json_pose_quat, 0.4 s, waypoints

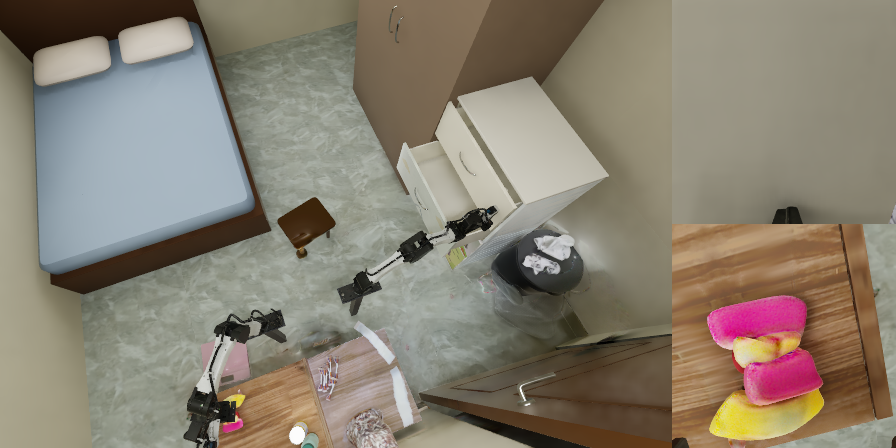R 305 -451 310, 21 -9 -97, -25 -97 3, 94. L -76 967 285, -11 99 -4, 99 11 0, 0. Camera 319 6 1778, -37 14 -92, 35 94 0
{"right": {"position": [0.305, -0.451, 0.310], "rotation": [0.031, 0.986, -0.124, 0.112], "gripper": 0.094}, "left": {"position": [-0.076, 0.967, 0.285], "rotation": [0.516, -0.481, -0.536, -0.464], "gripper": 0.000}}

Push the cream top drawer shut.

{"right": {"position": [0.333, -0.431, 0.279], "rotation": [0.016, 0.997, -0.041, 0.058]}, "left": {"position": [-0.071, 1.007, 0.279], "rotation": [0.517, -0.483, -0.527, -0.472]}}
